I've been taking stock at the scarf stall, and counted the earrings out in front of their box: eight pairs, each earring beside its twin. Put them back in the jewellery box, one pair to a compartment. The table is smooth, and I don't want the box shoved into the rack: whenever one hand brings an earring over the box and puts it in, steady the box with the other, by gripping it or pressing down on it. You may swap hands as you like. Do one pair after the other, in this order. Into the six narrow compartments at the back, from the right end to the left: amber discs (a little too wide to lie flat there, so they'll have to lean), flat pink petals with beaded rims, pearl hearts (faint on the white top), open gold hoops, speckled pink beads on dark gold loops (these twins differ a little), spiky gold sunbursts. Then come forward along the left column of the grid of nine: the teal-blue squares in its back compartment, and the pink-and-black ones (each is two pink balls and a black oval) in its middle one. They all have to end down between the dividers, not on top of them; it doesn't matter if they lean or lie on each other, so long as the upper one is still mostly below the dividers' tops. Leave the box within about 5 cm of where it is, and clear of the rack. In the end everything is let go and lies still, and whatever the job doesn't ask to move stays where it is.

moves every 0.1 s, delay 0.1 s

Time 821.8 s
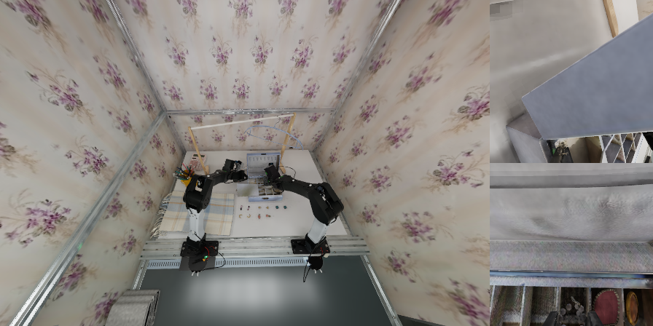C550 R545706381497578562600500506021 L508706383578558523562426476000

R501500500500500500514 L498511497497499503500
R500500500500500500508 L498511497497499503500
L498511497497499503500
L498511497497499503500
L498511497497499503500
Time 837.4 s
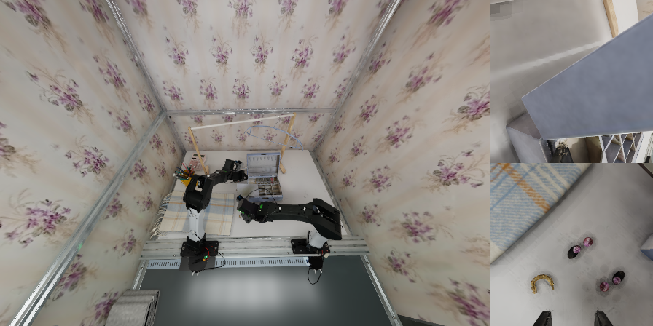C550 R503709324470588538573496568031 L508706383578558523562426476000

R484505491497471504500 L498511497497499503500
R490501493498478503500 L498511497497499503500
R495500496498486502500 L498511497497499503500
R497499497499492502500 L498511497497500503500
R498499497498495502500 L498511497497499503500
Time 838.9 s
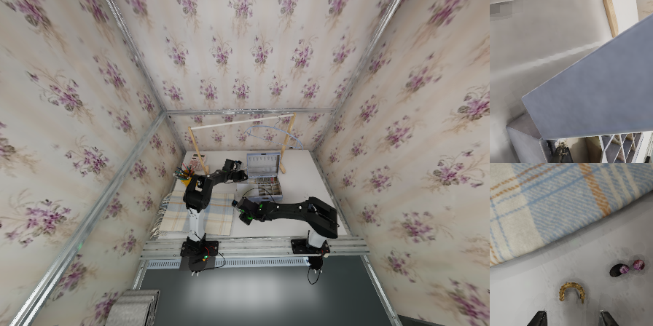C550 R497713320458588523548500588037 L508706383578558523562426476000

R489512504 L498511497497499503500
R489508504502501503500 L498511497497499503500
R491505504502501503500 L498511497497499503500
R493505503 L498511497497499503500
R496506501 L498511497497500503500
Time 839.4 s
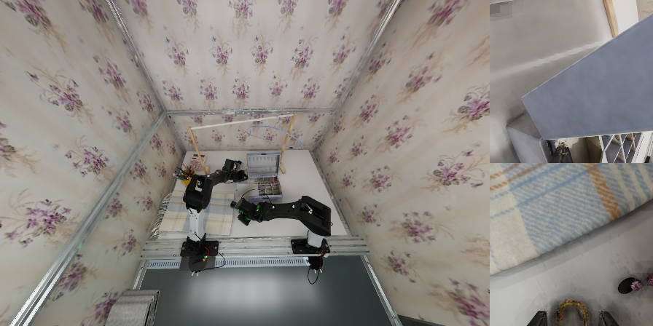C550 R495719321458588523548500588037 L508706383578558523562426476000

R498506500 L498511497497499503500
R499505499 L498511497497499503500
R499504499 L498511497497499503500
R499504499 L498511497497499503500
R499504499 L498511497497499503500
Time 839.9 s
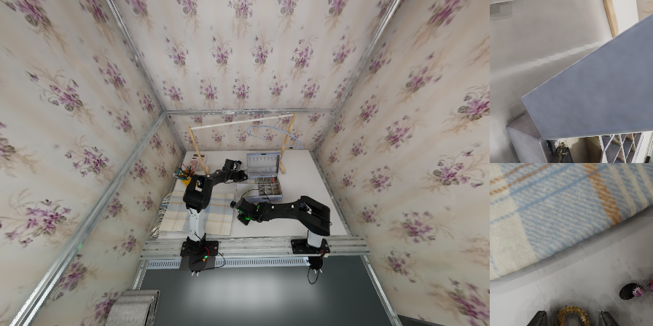C550 R494719321457587523548500588037 L508706383578558523562426476000

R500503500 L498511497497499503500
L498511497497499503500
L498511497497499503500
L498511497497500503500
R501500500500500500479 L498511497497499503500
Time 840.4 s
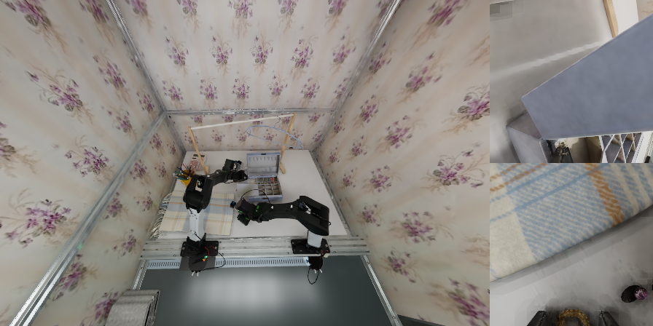C550 R494720322457587523548501588037 L508706383578558523562426476000

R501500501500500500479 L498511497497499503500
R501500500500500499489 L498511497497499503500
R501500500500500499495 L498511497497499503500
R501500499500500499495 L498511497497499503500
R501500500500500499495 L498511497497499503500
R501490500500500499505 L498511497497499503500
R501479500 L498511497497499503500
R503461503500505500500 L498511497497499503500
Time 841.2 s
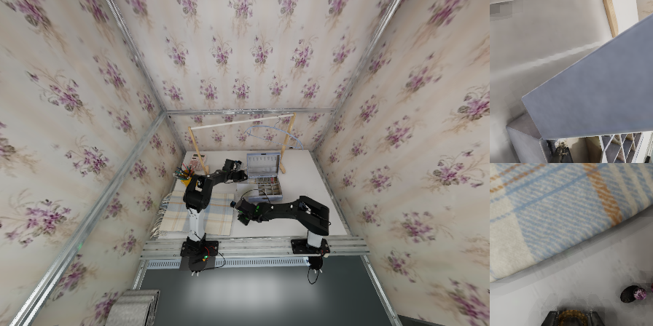C550 R494720322457587523548500588022 L508706383578558523562426476000

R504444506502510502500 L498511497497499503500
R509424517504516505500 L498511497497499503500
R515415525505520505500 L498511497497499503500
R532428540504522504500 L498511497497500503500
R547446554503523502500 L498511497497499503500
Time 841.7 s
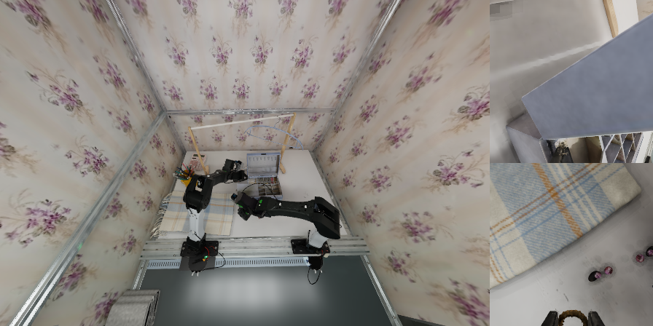C550 R496700326459586531560499580022 L508706383578558523562426476000

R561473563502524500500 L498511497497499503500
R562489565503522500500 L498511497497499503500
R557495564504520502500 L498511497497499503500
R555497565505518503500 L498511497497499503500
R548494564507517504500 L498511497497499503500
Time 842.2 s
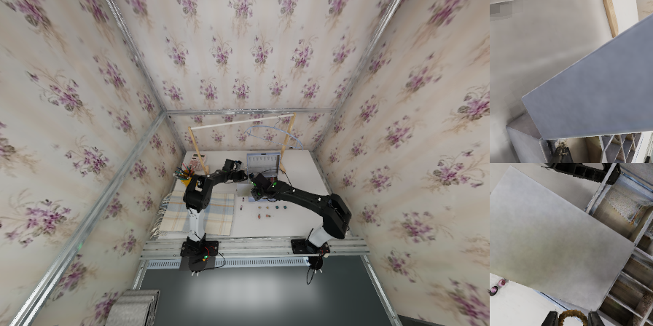C550 R520694352474586544584498555022 L508706383578558523562426476000

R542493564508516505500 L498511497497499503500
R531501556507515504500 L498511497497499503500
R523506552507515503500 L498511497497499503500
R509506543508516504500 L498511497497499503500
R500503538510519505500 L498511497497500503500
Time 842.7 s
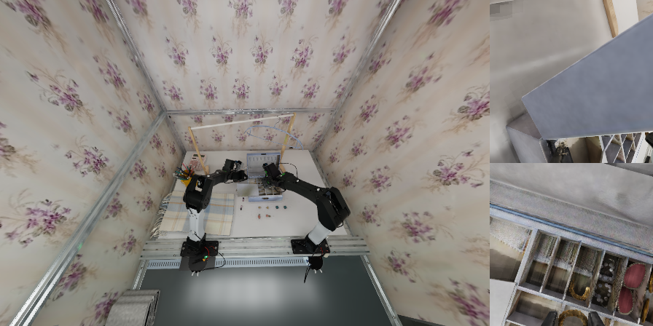C550 R539700373486584552595497532022 L508706383578558523562426476000

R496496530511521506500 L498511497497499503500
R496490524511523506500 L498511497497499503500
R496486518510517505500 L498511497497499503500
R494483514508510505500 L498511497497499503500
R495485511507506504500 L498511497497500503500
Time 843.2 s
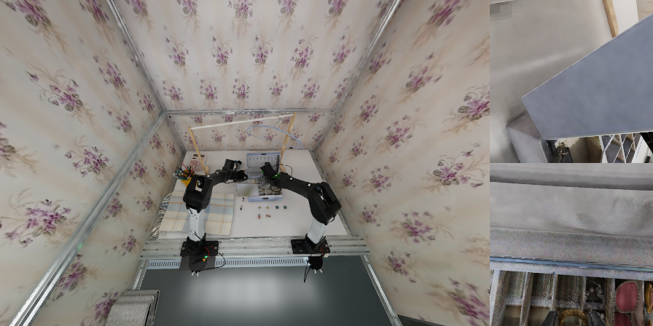C550 R540704379496582558599497511022 L508706383578558523562426476000

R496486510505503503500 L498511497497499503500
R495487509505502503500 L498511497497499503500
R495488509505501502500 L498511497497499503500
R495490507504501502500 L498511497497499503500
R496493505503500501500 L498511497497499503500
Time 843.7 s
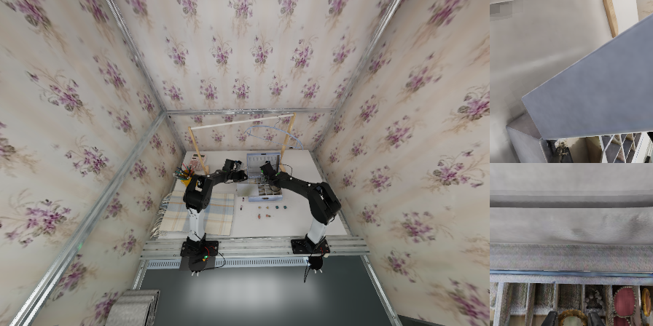C550 R539701381497579561600499506022 L508706383578558523562426476000

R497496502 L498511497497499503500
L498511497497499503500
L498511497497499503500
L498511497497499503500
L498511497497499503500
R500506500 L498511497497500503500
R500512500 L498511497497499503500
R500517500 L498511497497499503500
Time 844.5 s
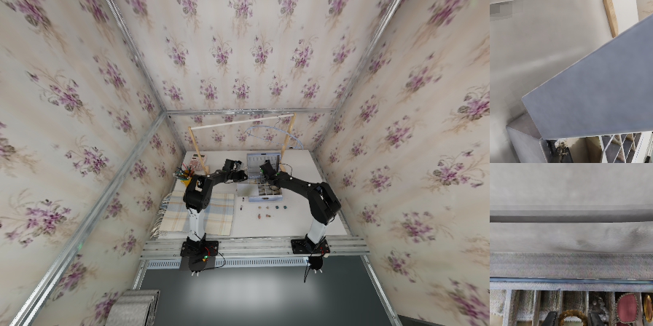C550 R538700383496577563600500505022 L508706383578558523562426476000

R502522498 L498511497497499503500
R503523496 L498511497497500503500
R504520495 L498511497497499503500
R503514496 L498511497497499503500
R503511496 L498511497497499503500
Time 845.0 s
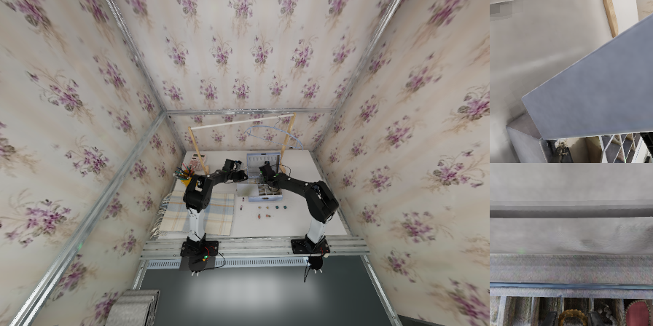C550 R538704383496577564600501505022 L508706383578558523562426476000

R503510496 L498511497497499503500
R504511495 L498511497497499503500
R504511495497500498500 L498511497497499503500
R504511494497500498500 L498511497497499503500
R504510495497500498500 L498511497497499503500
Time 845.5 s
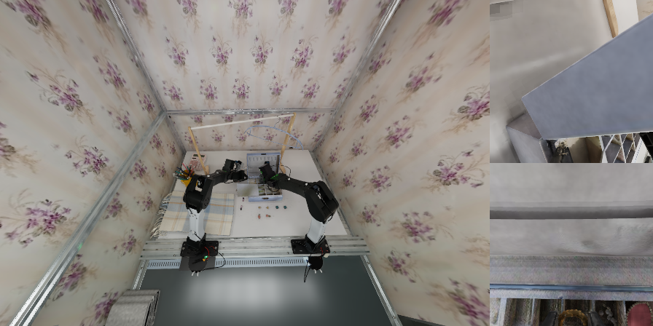C550 R538704383496577564600501505022 L508706383578558523562426476000

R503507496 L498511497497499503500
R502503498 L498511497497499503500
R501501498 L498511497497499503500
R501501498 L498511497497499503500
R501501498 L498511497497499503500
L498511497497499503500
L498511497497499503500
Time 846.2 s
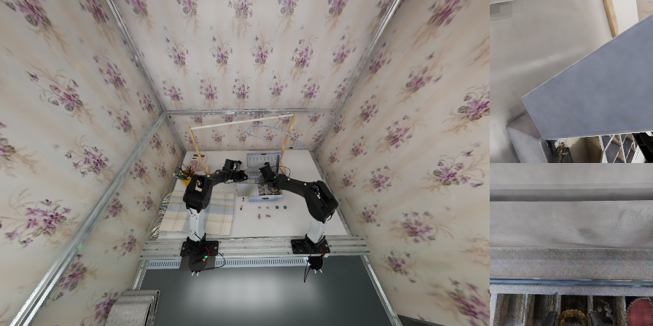C550 R539706382497578563600500505022 L508706383578558523562426476000

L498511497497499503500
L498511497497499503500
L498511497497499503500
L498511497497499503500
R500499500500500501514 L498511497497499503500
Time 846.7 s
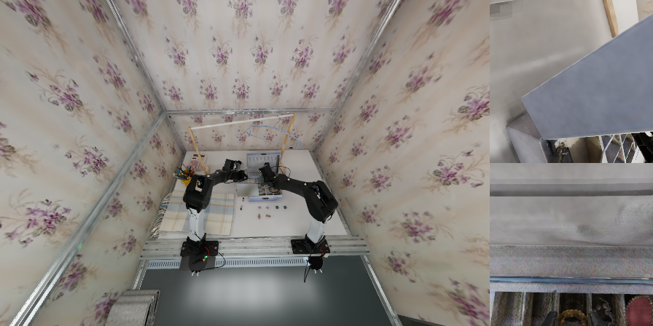C550 R539707382497578562600499505022 L508706383578558523562426476000

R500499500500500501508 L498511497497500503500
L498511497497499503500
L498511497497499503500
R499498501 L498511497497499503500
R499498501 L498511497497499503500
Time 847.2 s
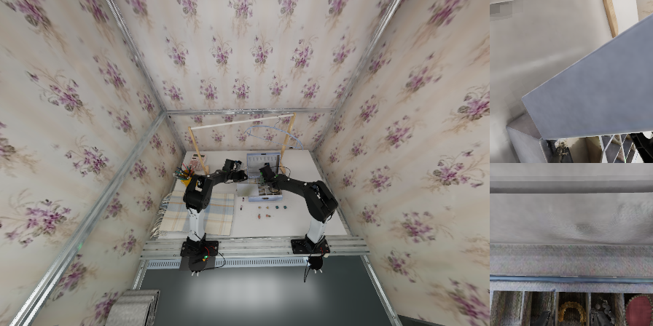C550 R539707382497578562600499505030 L508706383578558523562426476000

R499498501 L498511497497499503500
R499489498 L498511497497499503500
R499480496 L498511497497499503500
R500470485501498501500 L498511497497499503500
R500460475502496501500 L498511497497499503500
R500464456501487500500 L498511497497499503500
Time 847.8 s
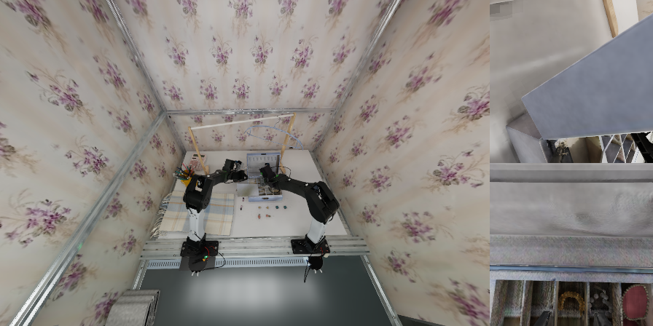C550 R539704379497579561600499507030 L508706383578558523562426476000

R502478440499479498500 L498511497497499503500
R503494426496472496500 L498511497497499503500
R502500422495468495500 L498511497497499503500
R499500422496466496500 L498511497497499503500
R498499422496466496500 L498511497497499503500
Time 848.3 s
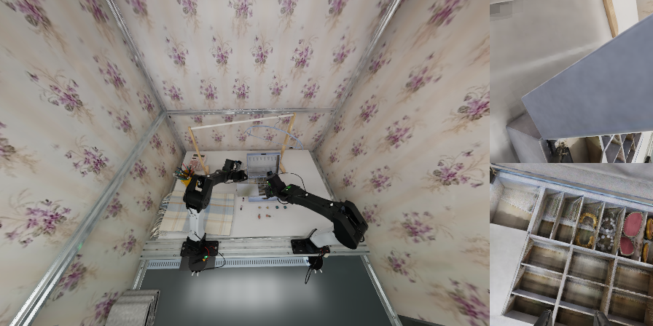C550 R541697354482580557595499532030 L508706383578558523562426476000

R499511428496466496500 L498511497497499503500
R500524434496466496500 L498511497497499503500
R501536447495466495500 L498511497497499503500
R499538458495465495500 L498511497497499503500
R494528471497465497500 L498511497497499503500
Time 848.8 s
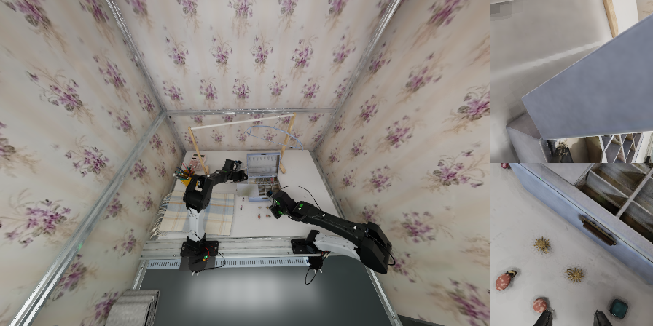C550 R543705327466585540574498567030 L508706383578558523562426476000

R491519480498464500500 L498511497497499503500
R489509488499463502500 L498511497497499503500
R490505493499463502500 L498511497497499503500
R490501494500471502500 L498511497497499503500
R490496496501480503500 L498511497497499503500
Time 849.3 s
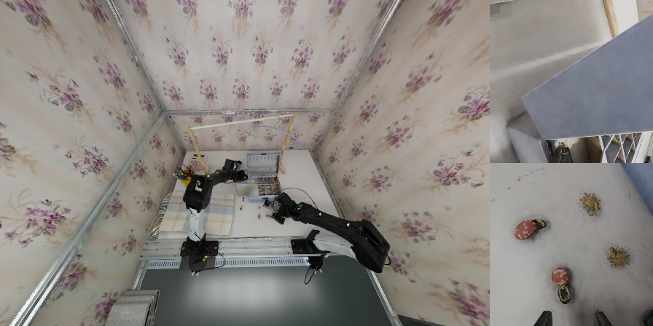C550 R543715321459589520544500590030 L508706383578558523562426476000

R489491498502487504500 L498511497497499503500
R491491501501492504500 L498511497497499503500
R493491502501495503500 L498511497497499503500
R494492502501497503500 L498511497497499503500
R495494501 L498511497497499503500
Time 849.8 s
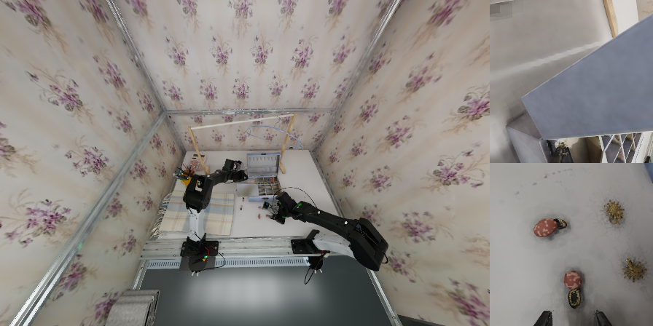C550 R542714320455588515532500595030 L508706383578558523562426476000

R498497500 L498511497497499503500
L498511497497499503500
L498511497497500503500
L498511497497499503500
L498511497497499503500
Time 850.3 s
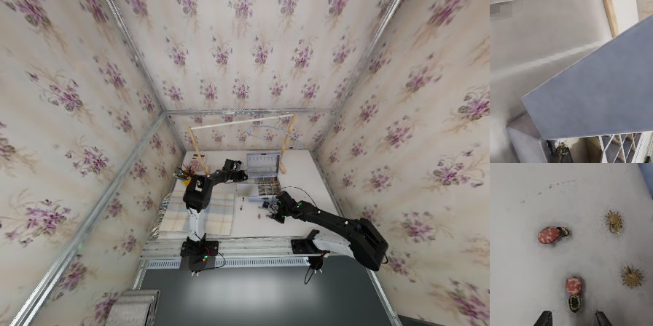C550 R541713320453587515530500595030 L508706383578558523562426476000

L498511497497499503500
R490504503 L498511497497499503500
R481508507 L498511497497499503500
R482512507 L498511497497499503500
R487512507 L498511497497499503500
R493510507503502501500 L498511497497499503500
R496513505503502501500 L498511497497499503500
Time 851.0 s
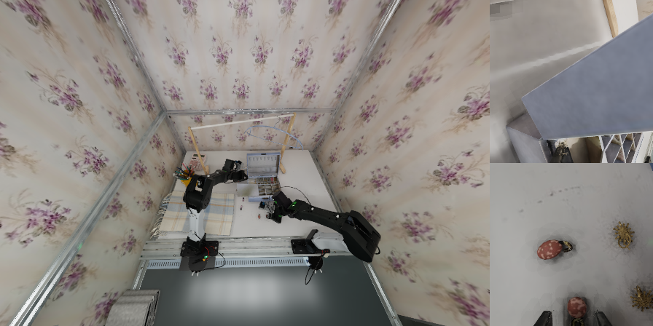C550 R537716320454588512529502596030 L508706383578558523562426476000

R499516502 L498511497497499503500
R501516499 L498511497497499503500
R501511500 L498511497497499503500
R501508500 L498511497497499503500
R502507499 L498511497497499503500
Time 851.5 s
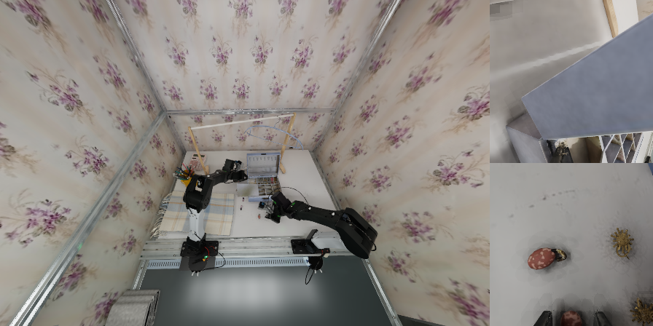C550 R536718322453587514529501596030 L508706383578558523562426476000

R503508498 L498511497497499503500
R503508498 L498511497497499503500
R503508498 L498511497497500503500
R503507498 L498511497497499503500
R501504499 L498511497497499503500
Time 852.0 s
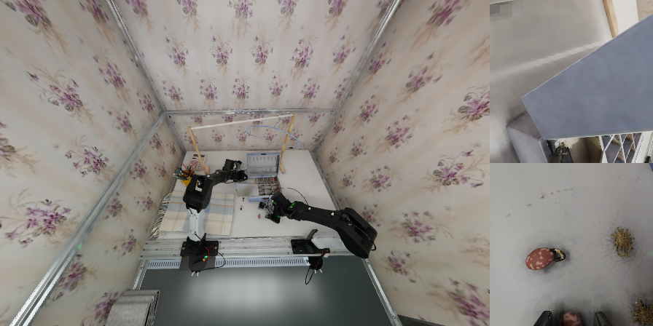C550 R536720322453587515530500595030 L508706383578558523562426476000

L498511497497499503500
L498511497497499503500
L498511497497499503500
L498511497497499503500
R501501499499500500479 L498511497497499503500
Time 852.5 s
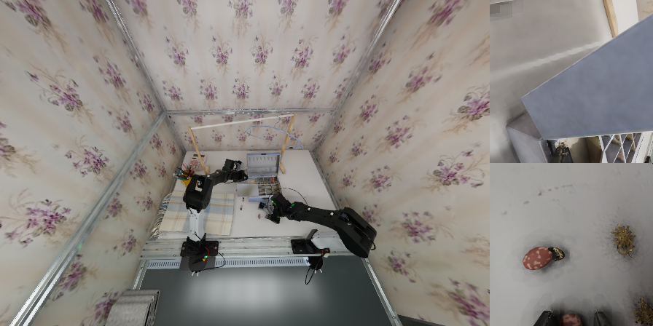C550 R536720322454587515531500595030 L508706383578558523562426476000

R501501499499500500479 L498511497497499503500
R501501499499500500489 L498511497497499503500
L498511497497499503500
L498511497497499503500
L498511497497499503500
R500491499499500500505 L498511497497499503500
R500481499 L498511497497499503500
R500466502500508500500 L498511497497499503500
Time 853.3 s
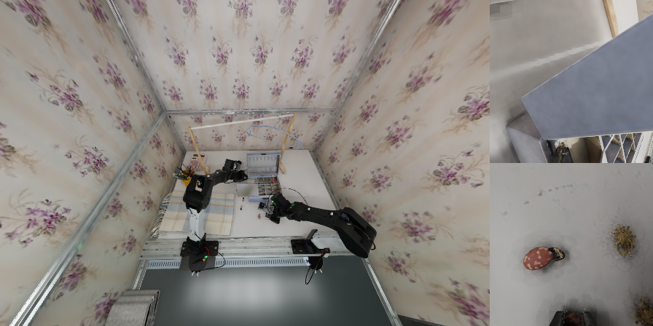C550 R536720322454587515531500595013 L508706383578558523562426476000

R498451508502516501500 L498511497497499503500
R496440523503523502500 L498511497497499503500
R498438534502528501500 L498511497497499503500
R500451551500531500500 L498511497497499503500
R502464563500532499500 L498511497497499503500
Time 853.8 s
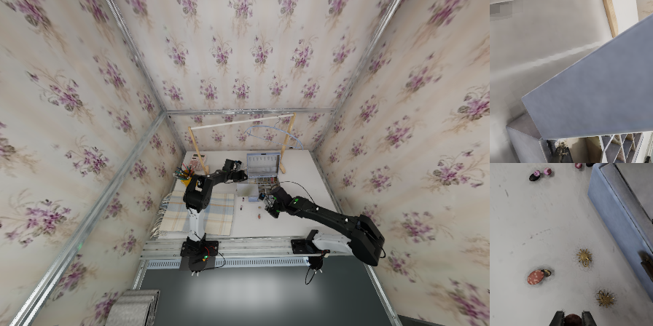C550 R533701328454585526549499587013 L508706383578558523562426476000

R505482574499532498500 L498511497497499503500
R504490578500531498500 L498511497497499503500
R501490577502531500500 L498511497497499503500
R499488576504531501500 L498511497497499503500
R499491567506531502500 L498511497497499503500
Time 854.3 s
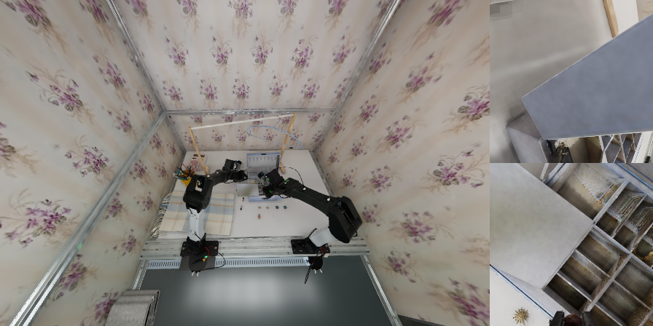C550 R532697356469587538578500563013 L508706383578558523562426476000

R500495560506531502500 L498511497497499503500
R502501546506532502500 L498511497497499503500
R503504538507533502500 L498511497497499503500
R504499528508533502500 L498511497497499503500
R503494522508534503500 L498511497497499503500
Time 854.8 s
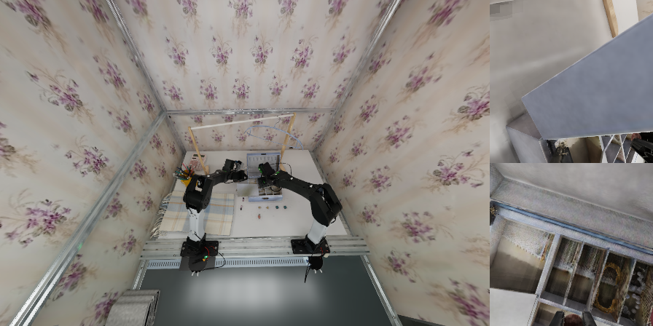C550 R532702373486587547595499531013 L508706383578558523562426476000

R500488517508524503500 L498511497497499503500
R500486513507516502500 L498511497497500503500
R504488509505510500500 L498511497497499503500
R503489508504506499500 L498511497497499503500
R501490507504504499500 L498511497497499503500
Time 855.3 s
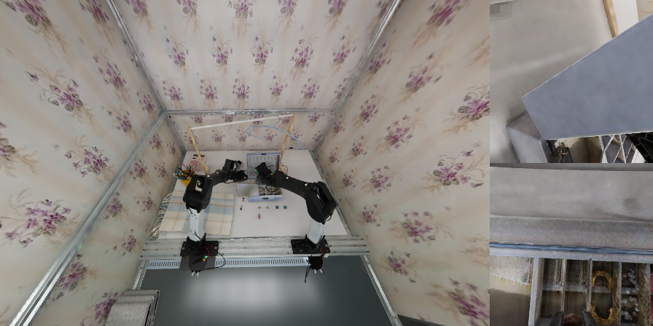C550 R532702376495585553600501508013 L508706383578558523562426476000

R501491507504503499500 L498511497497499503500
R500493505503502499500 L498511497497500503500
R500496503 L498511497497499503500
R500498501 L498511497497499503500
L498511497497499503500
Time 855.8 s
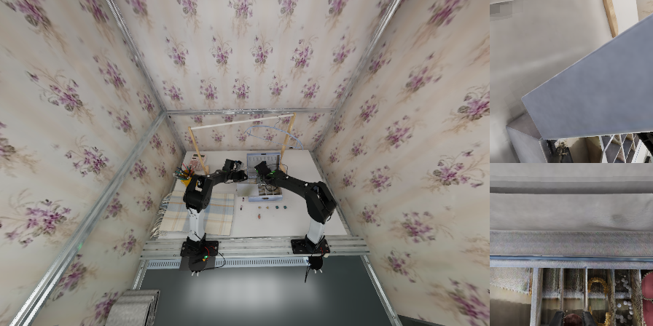C550 R533700378497583556600500505013 L508706383578558523562426476000

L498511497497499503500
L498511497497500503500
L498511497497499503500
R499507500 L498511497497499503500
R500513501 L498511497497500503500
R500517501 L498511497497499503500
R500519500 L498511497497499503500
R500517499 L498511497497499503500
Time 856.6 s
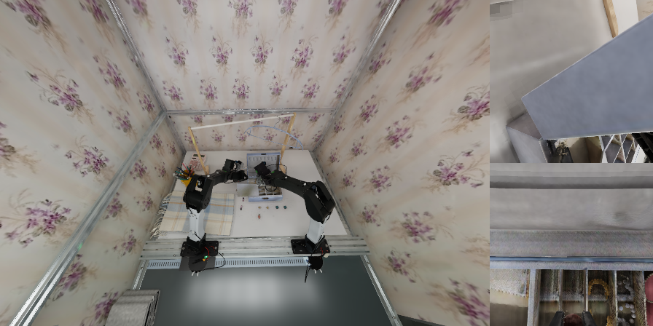C550 R533703378498583555600499505013 L508706383578558523562426476000

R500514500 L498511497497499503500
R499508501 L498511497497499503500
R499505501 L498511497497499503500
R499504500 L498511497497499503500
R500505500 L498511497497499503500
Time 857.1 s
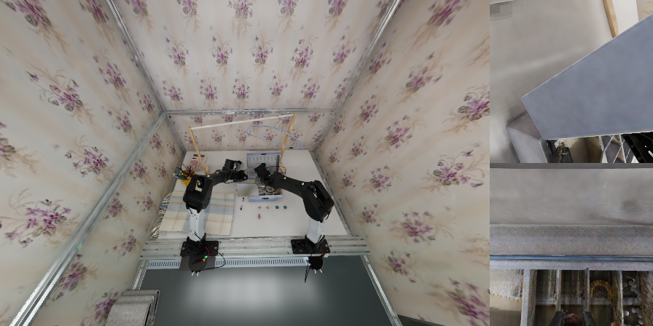C550 R533706378498583555600499505013 L508706383578558523562426476000

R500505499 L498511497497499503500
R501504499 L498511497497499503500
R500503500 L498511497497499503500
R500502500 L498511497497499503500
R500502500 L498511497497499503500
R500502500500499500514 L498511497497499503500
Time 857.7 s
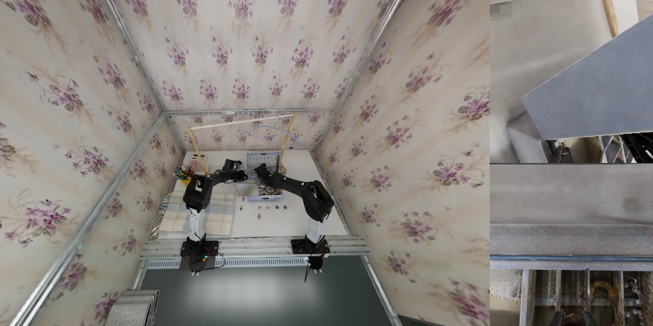C550 R533706378498583555600499505013 L508706383578558523562426476000

R500502500500499500508 L498511497497499503500
L498511497497500503500
L498511497497499503500
L498511497497499503500
L498511497497499503500
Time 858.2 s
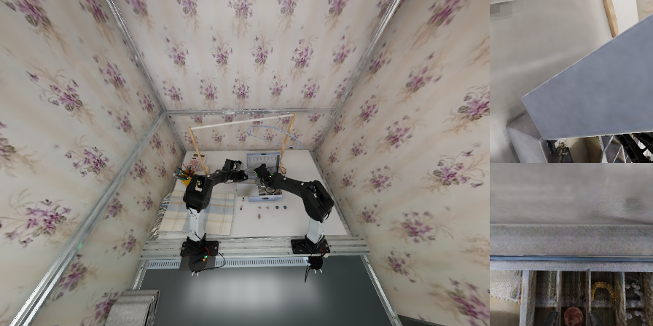C550 R533707378497583556600500505021 L508706383578558523562426476000

L498511497497499503500
R500491496 L498511497497499503500
R500482493 L498511497497499503500
R500472483 L498511497497499503500
R499462472 L498511497497499503500
R495463453500500501500 L498511497497499503500
